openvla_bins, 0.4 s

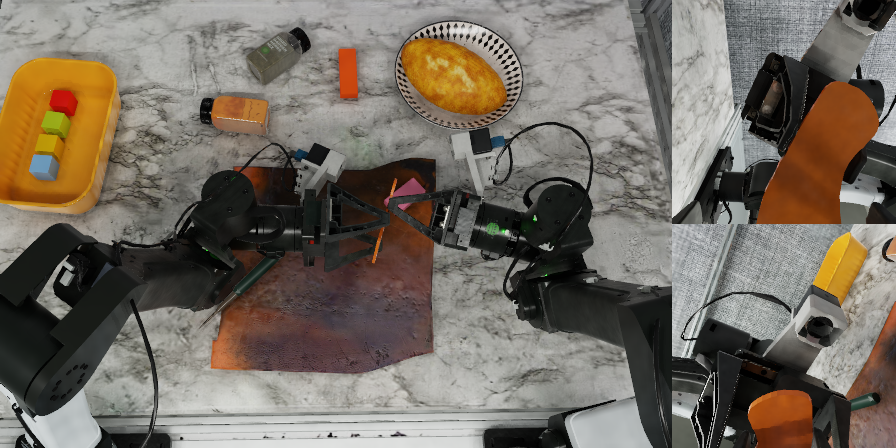R 77 -24 743, -96 -25 9, 10 -4 99, 29. L 49 10 746, 100 3 2, 3 -39 -92, 82. Camera 863, 2 -36 -93

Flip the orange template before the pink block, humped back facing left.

128 128 128 128 128 128 0 128 128 128 128 128 128 236
